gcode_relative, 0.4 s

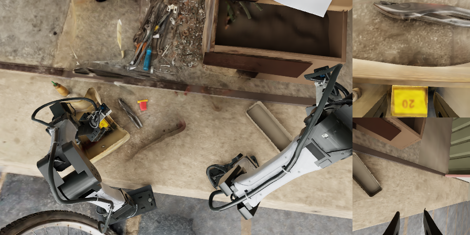R 72 -424 397, 24 -67 -70, -22 -74 63, 30. L 345 238 19, 19 -43 -88, -90 -44 2, 59. Camera 16 20 972, 27 -9 -96, -31 -95 0

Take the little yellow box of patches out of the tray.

T2 G91 G1 X1.1 Y0.4 Z-3.6 A-0.4 B0.3 C0.0 S32.5
